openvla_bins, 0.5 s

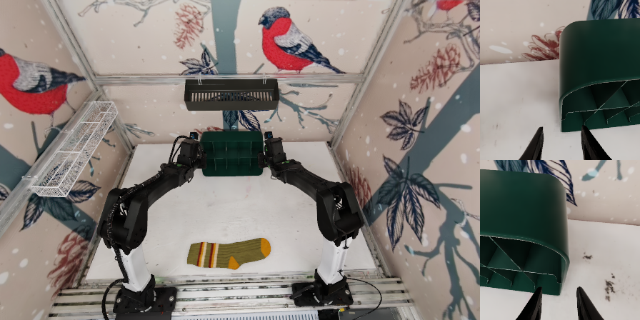R 115 -23 965, -13 -24 96, 99 -11 10, 34. L -186 -20 949, 4 -26 96, 100 6 -2, 38. Camera 881, 1 -66 -75

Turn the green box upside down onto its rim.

128 128 128 128 128 128 92 128 128 128 128 128 128 105
